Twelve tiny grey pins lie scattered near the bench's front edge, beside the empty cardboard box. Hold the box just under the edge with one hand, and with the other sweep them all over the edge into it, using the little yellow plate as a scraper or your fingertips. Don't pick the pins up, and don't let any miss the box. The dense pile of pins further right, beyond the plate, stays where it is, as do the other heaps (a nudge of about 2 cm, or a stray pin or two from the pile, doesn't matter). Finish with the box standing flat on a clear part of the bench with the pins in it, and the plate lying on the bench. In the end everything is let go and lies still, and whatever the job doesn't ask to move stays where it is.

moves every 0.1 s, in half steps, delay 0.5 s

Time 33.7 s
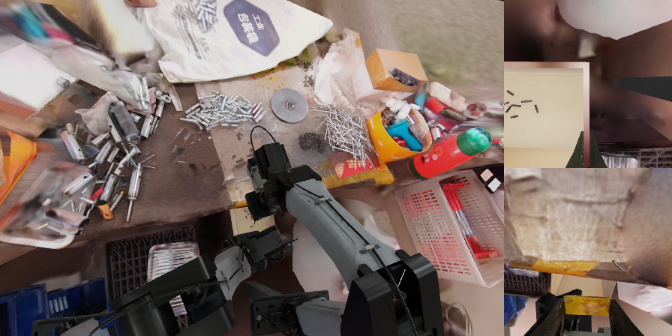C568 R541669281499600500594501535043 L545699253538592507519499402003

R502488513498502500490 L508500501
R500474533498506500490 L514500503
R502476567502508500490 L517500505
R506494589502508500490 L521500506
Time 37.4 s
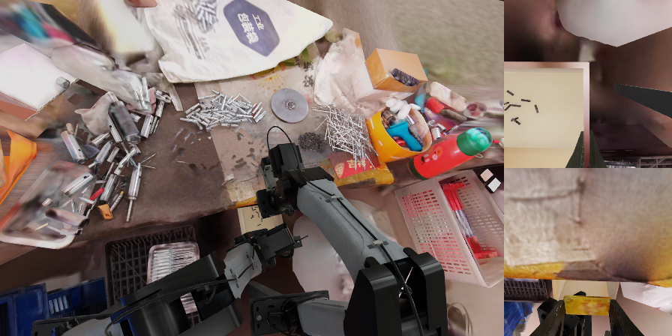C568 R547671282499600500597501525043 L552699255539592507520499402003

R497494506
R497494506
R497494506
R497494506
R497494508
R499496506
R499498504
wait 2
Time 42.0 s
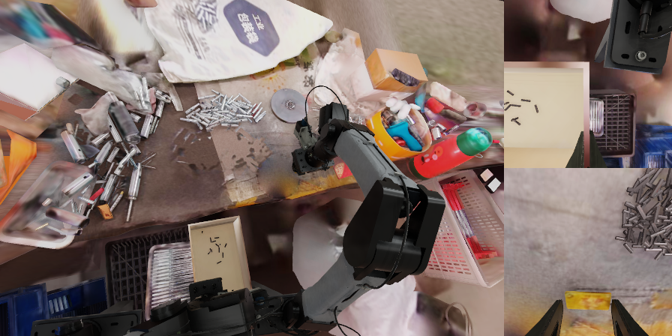C568 R574672313500600505596499527054 L515657226535593505520498402003

R499498492 L493466574505506493498
R501492496 L496482577503510492498
R500488498 L491496580501512496498
R502488502 L497500552500512498498
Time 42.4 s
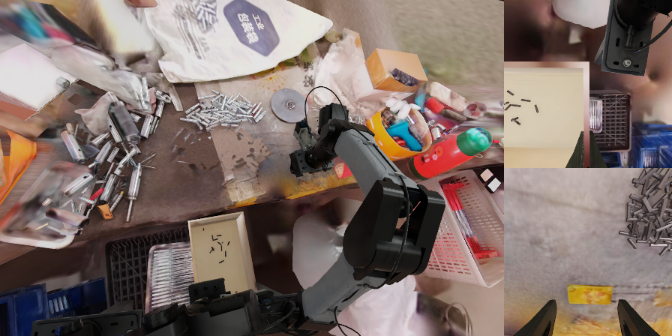C568 R574673311500600503596500527061 L516646229537593506521498402003

R502460502 L499496551501514494498
R502432502 L499492561499512492498
R502410509 L498494579499510492498
R503430515508502499500 L499492559501510494498
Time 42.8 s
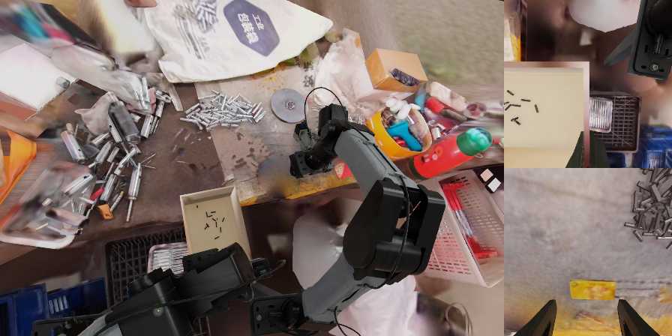C568 R574672310499600500596501527061 L513642242537592509525499403003

R502436513506502499500 L500492553501512492498
R502434502 L502490557499512492498
R502422502 L498492575499510492498
R502434509506502501500 L499494559501510492498
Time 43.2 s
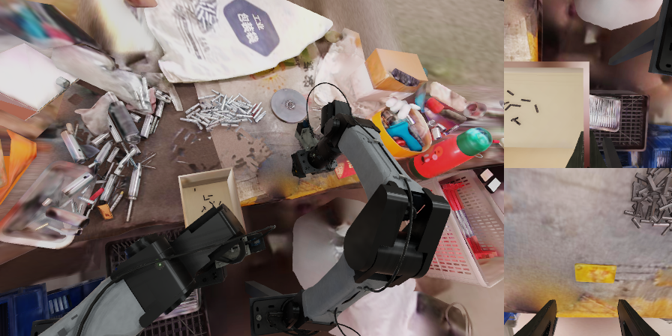C568 R573666309499600497596502527061 L511643253536593508524499403003

R502462509506502499500 L500496557501510492498
R501488504 L501494563500510490498
L500494579500510490498
L500494557500508490498
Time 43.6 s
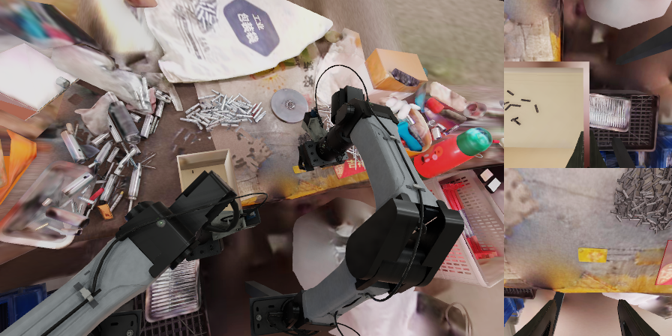C568 R574654309499600498596502527061 L509644265535593508524499403003

L503518537500510490498
L508542524500510488498
L511540520500508488498
L502552500496506491498
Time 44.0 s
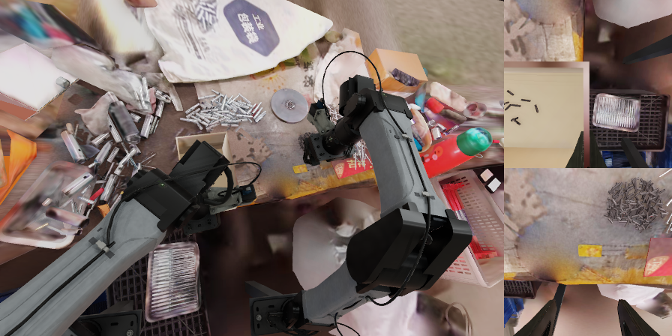C568 R574647311499600501596500527061 L507646276535593508523500403003

L499564484491506494498
L499564482491506494498
L498554479489506494498
L500542480491504492498
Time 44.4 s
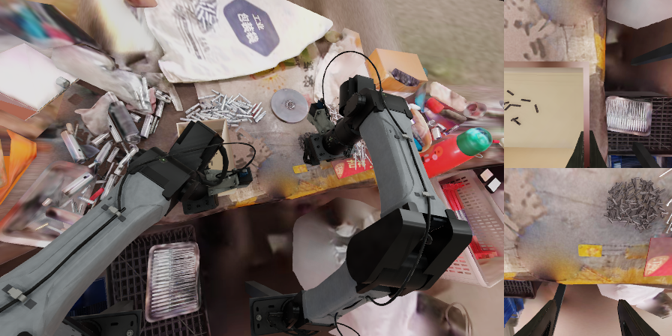C568 R574647311499600501596500527061 L507649286536593510522502402003

L503536484494504491498
L501522484493504493498
L500516480491504494498
L499516482491504494540
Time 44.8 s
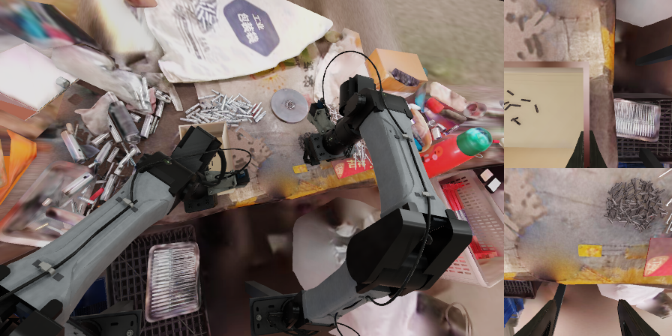C568 R574647311499600501596500527061 L507658287536593510521503402003

L499516482493504495540
L496518477491504494523
L496518475489504496500
L495520473487502496500
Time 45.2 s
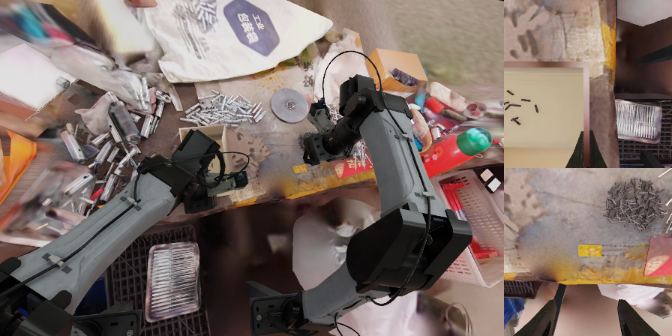C568 R574647311499600501596500526061 L507660287537592510521503402003

L495520473487502496500
L493510472487502496500
L495500473487502496500
L495482473487502496500
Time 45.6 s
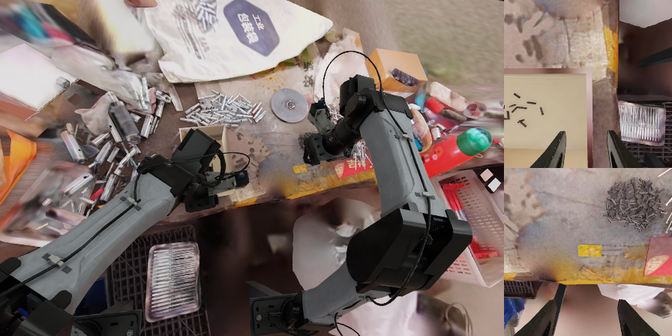C568 R574647311499600501597500526061 L507660288538592512520505402041

L498462479489502494500
L501436484493502493500
L501416486496500491500
L502408488496500491500
L502430488496500491500
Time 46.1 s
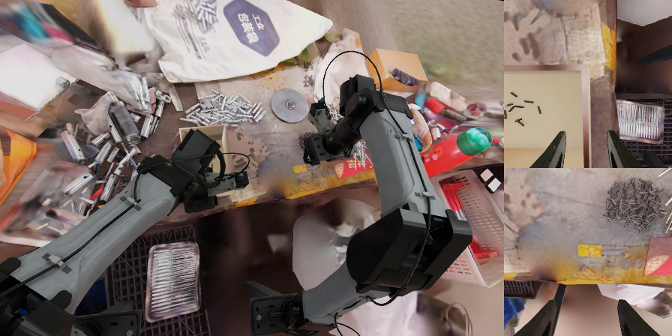C568 R574647311499600501597500526061 L507660287537592510520503402042

L496436487496500491500
L488440479491500492500
L487434483493500493500
L490436486496502491500
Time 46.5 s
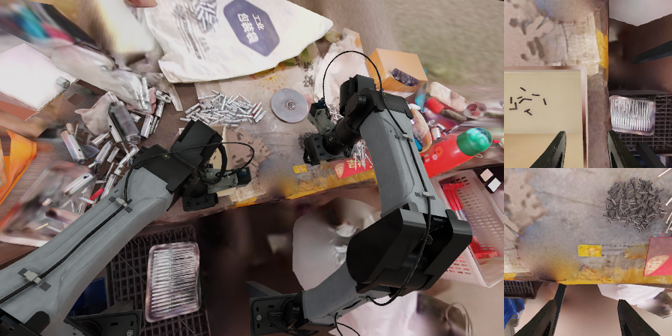C568 R574647311499600501597500526061 L506650286536593509519502402042

L495456485494502491500
L485480481493502493500
L478496478491502492500
L474500475489502492500
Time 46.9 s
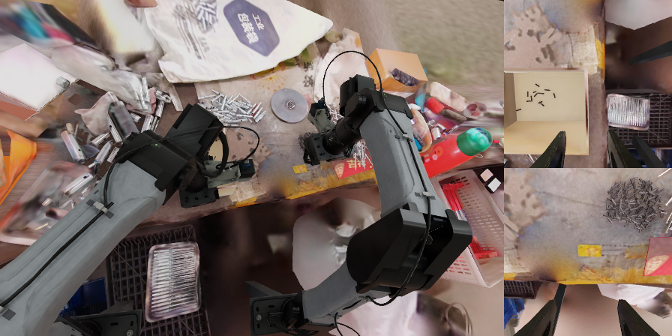C568 R574647311499600501597500526061 L505638286536593509520502402042

L475504471489502492500
L479512468487504494500
L480516464485504493500
L480520464483502495500
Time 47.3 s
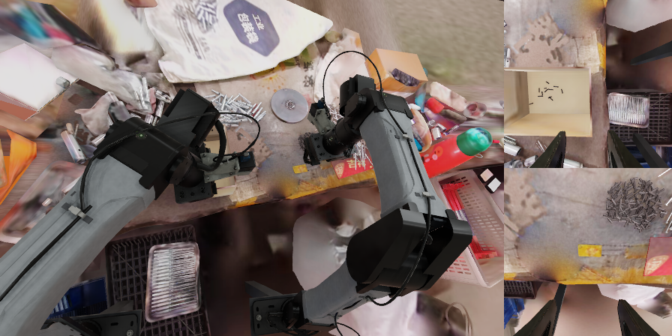C568 R574647311499600501597500526061 L504631287536593511520504402042

L480520464483502495500
L486518465485502493500
L492518466485502493500
L498516467485502493500
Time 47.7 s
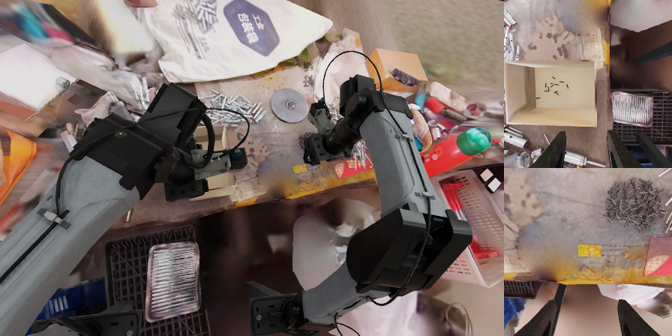C568 R574647311499600501597500526061 L500628288537592514520506402042

L498518469485502493500
L498518469485502493500
L499518469485502493500
L499518469485502493500
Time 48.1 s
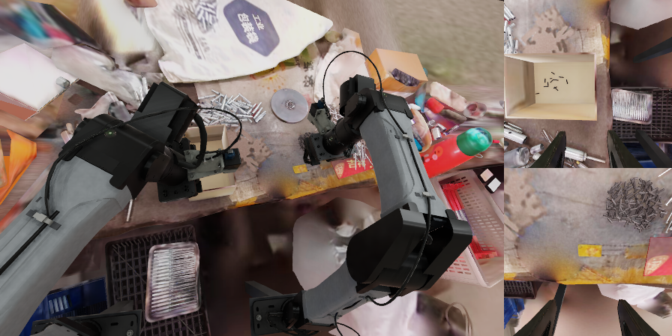C568 R574647311499600501597500526061 L497629287536592513520506402042

L498518469485502493500
L498518469485502493500
L498518469485502493500
L498518469485502493500
L498518469485502493500
L500514476487502494500
L502510478489500494500
L500510478489500494500
L500512478489500496500
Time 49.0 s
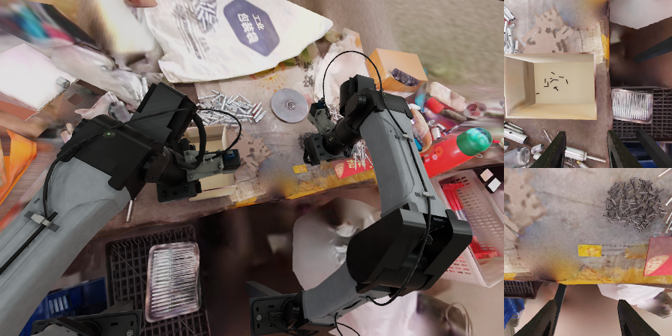C568 R574647311499600501597500526061 L497629287537592513520505402042

L500512478489500496500
L500512480489500496500
L500512480489500496500
L500512480489500496500
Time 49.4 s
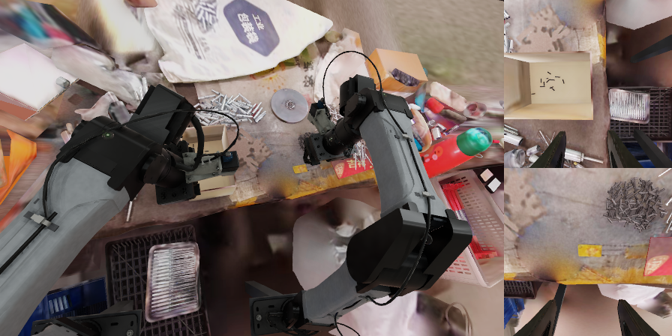C568 R574647311499600501597500526061 L497629286537592511519504402042

L500510480489500496500
L500510480491500494500
L501510484493500495500
L502508488492500497500
L502504490495500495500
L503504492495500495500
L501504492494500497500
L501504492
L501504492
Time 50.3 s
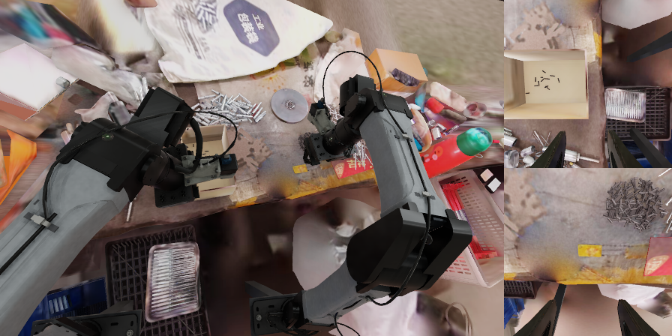C568 R574647311499600501597500526061 L497630284538592509519501402042

L501504492
L501504492
L501504494
L501504494
L501506496
L501506496
L501506496
L499506496
L499506496
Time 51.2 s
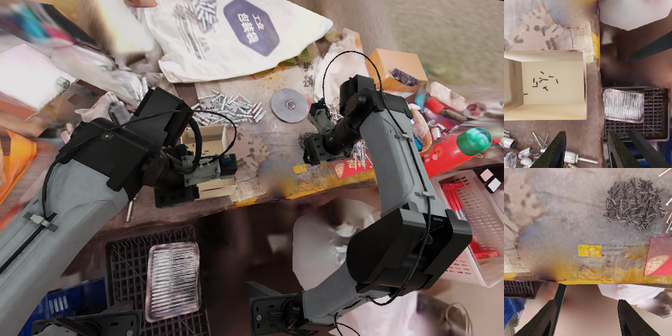C568 R574647311499600501597500526061 L497630284539592508519500402042

L499506496
L501504496
L500504498
L500504498
L500504498
L500504498
L500504498
L500504498
L498504498
L498504498
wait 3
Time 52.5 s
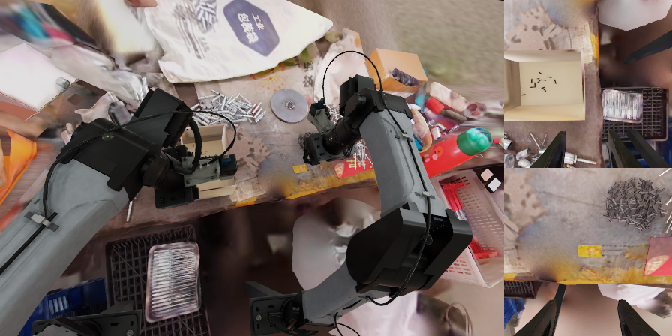C568 R574647311499600501597500526061 L497630283539592507519499402042

done
